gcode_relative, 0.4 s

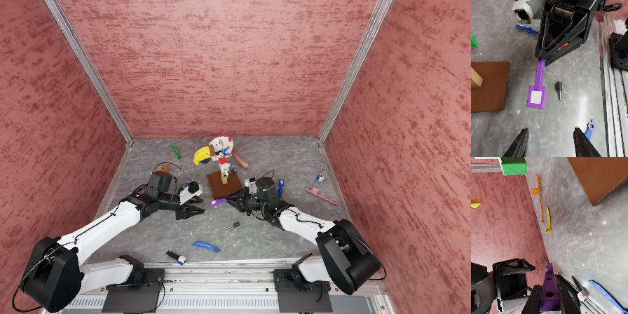R 261 -35 155, 30 87 -39, -22 -33 -92, 14. L 226 75 164, 14 -82 -56, -96 -24 12, 42. Camera -124 -60 889, 64 0 -77, 0 -100 0

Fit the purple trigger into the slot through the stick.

T1 G91 G1 X0.0 Y0.0 Z0.0 A0.0 B0.0 C0.0 S0.0
T2 G91 G1 X21.7 Y6.6 Z-3.6 A-2.3 B3.1 C-0.9 S42.3
